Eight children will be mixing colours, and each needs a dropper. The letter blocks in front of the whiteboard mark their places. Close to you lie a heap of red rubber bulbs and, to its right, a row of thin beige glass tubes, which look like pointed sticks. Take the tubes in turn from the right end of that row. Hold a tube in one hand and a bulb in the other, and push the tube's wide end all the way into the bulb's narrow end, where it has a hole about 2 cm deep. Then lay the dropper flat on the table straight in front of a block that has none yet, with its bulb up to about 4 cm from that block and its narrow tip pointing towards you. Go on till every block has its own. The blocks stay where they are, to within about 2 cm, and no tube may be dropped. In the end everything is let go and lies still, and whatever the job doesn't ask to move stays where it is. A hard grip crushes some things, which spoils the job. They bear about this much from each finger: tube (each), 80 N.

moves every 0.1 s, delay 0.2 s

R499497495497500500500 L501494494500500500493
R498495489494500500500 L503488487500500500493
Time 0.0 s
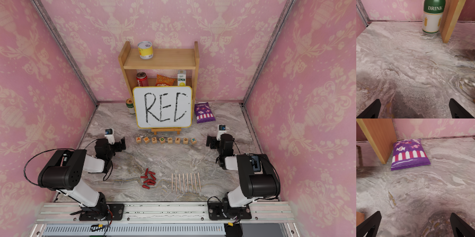C551 R557702379496545589600506502093 L405706378495542591600500505092

R495488477488499499500 L505481478498504503484
R494482467483499498500 L508475474497509505488
R494487473484499498500 L508484480496509505494
R492497467479500498489 L510496479491513508492
R491509459473500497489 L511507476486516511492
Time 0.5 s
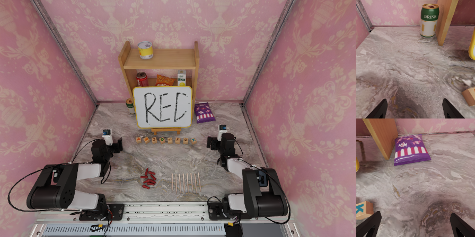C551 R555694373494552585600506503093 L407696372498538592600503501074

R492509462476501498493 L509505479488514510495
R491503460478501498480 L511498480490516510491
R490505456476502497480 L514497480490518511491
R492505462480501497489 L512495485492516509495
R491504460479502497479 L514494483493517510491
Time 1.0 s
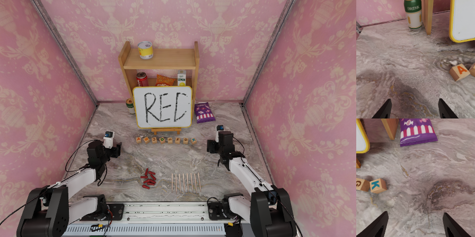C551 R550696360494573568600505504063 L410698364508551586598512483058

R492506457478503497479 L516496481491518511491
R492504464481502497489 L513496484493516510495
R491504462481502497480 L516495484493517510491
R491506459479503496480 L520497481492519511491
R491505465482502496488 L518497484493517509495
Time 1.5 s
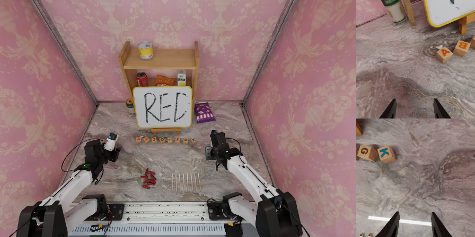C551 R545698348494587549600504505034 L414697358516560579592521466046

R492507463480503496500 L519495483494518509492
R492508460478503495500 L519496481493519510492
R493506466482502496500 L518495484495517509495
R491507464481502496500 L518493483494518509491
R489509460479502497500 L518494481493519510491
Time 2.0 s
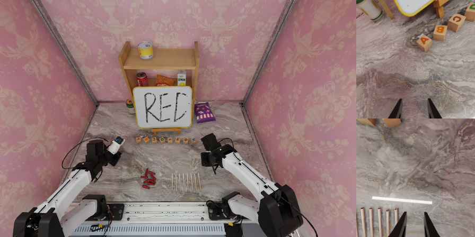C551 R539701335497596527600502506023 L420697352523570568580527446034

R489507465481502498500 L516494484495516508495
R489509464482502498500 L516495482494516509491
R488510461483502498500 L516497480493517510491
R488509465485501498500 L514494483495515509495
R492511468489502498500 L514495482494516511500
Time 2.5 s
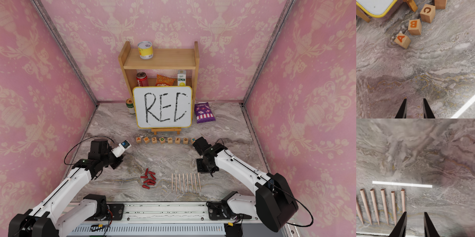C551 R533705324499600508600501506023 L427698345528578556564528429017

R496512471493503498500 L514498479492518512500
R499510476495503497500 L518498476491520514500
R501506485496503498500 L517497475490521515500
R502500493498503499500 L517498473490521515500
R504500494 L515499473489521515500
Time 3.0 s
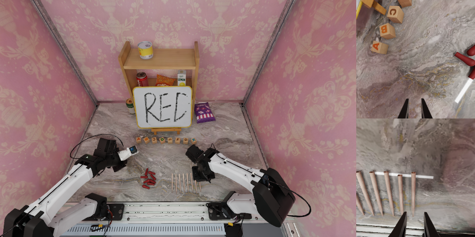C551 R530709316500600500600500506023 L434697338529586542541529413017

R504500494 L514499472489521515500
R505500494 L514499472489521516500
R505500494 L514498472490521516500
R505500494 L513499472490520516500
R504500495 L512500472490520515500
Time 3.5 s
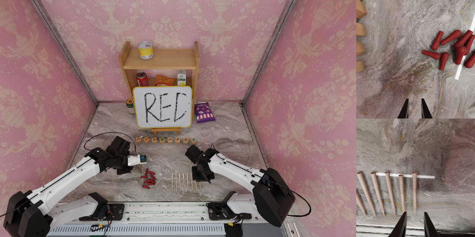C551 R529709316499600500600501504023 L443697329522595523510521403017

R502500497 L511501473489520515500
R501500498 L511503473489520515500
L511504474489521516500
L511507474491517513500
L509507477493512510500
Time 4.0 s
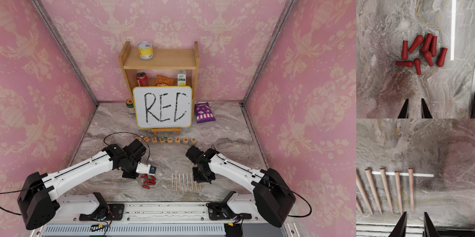C551 R531709314501600499600499504023 L451699320509599507480509402017

L506506480495508507500
L505504484496505506500
L503502488497503505500
L502501491498501503500
L502501492
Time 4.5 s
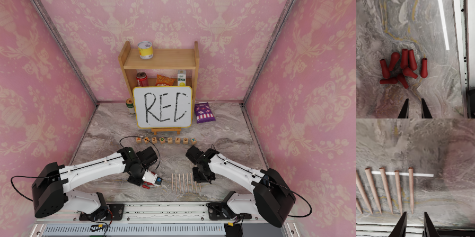C551 R530709314501600499600499504023 L456704313501600500466500406017

L503501492
L503503492
L502505491499498502500
L500506492498498503500
L497505493498498503500
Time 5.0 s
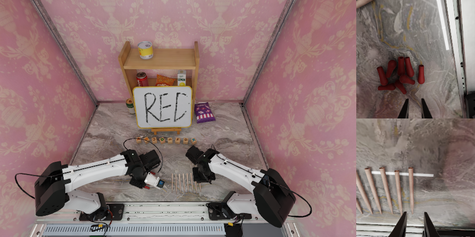C551 R530709314501600499600499504023 L458704311502600501465501406017

L495503495498498503500
L494502495498499503500
L494501495498499503500
L494501495498499503500
L494501495498500503500
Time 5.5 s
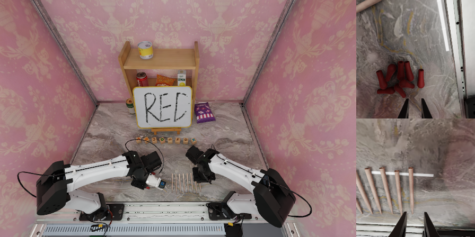C551 R530709314501600499600499504023 L459705311502600501466502406017

L494501495498500503500
L496501496
L497501498
hold
hold
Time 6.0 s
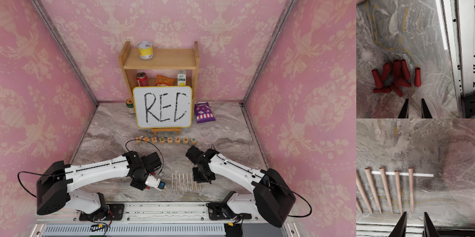C551 R530709314501600499600499504023 L458705310499600499467499406017

hold
hold
R499505500 L501507499
R498509500 L502512498
R497511499 L503516498
R497508500 L506510500
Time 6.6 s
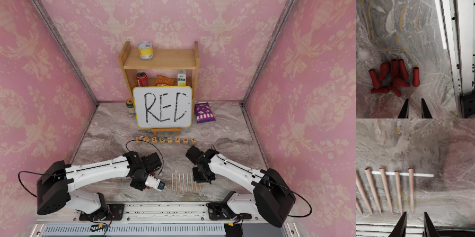C551 R530710314501600499600499505023 L456707309498600498467498406017

R497508501 L507508502502500497500
R498508501 L507507503502500497500
R498509500500500499500 L506509502502500497500
R499509500 L506509502
R498509501 L506509502502500497500
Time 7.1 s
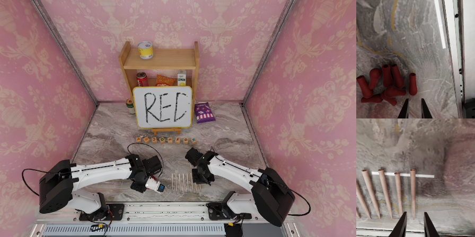C551 R530713314500600499600500505023 L456711308497600498467497406017

R499508501 L506508503502500497500
R499506501 L506505503
R500504501 L506502503
R500503501 L506500503
R501503500 L505500503
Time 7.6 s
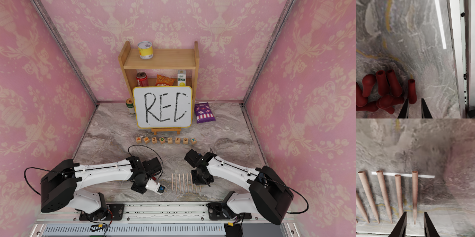C551 R529715314499600500600501505023 L457714308498600499466498406017

R502503500 L504500502
R502503500 L504500502
R501502500 L503500502
R501501501 L502500501
hold
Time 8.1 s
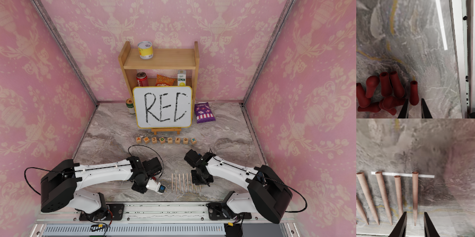C551 R529715314500600499600500505023 L458714309499600499466499406017

hold
hold
hold
R501504501500499500500 L499507500
R501508501 L499514500499500501500
R501510501 L499515500
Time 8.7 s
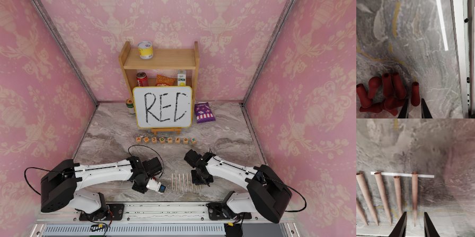C551 R529716314501600499600499505023 L458715309500600500466500406017

R500508502 L501512501
R499506503 L502508501
R499506502 L502506502
R499504502 L502504502
R500503501 L501504501
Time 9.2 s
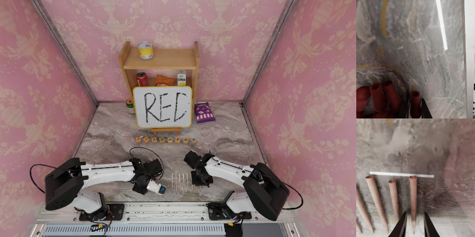C551 R529719313501600499600499505023 L457719308498600499466498406017

R500503501500499500495 L501504501500500500495
R500503501500499500495 L501504501500500500495
R500503501500499500494 L501504500500500500495
R502503501500499500494 L501504500499500500495
R502503501500499499494 L501504500499500500495
